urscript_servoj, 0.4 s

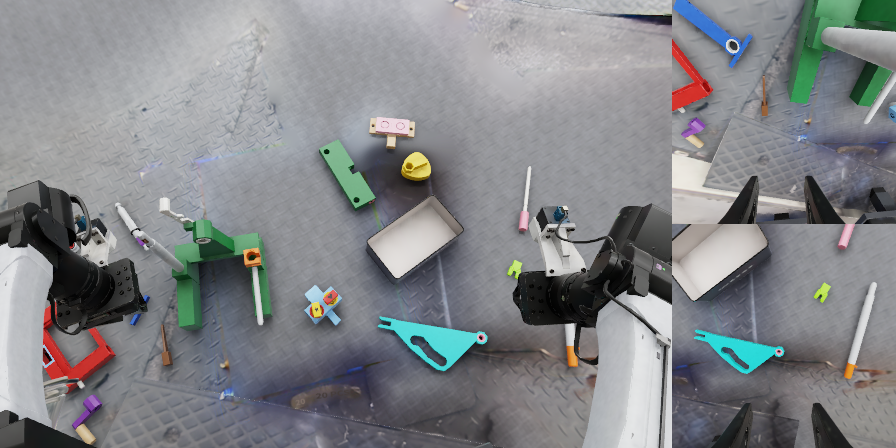R joints -49 88 67 -60 -9 -35, 217 -375 224, 21 -1 -98, -23 -97 -4, 44. L joints 6 121 103 -80 4 3, 371 192 198, -13 -9 -99, 6 -100 8, 35. Camera 165 -64 875, 34 -10 -93, -29 -96 0
servoj([-0.8575, 1.5421, 1.1779, -1.0517, -0.1503, -0.6077]) # right
rq_move(136) # right
servoj([0.0996, 2.1038, 1.7930, -1.3998, 0.0753, 0.0564]) # left
rq_move(161) # left

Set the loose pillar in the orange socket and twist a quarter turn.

servoj([-0.9666, 1.7375, 1.1707, -0.9141, -0.0945, -0.6837]) # right
rq_move(138) # right
servoj([0.0047, 1.9804, 1.8526, -1.4279, 0.2039, -0.1693]) # left
rq_move(158) # left
